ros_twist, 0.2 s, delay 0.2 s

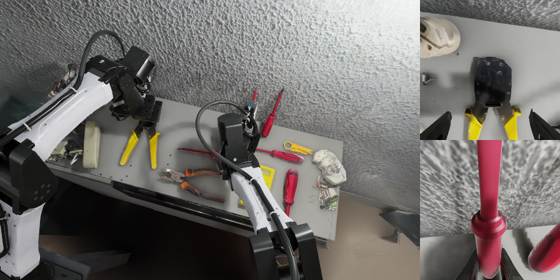R 561 -75 31, 80 -8 -59, -6 -100 6, 23. L 480 228 59, 11 1 -99, 17 -98 1, 86. Camera 216 -70 750, 34 11 -93, 31 -95 0

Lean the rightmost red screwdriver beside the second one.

right_twist: {linear: {x: 0.000, y: 0.000, z: 0.000}, angular: {x: 0.00, y: 0.00, z: 0.00}}
right_gripper: {position: 0.000}
left_twist: {linear: {x: 0.004, y: 0.009, z: 0.003}, angular: {x: 0.00, y: -0.02, z: 0.01}}
left_gripper: {position: 0.088}
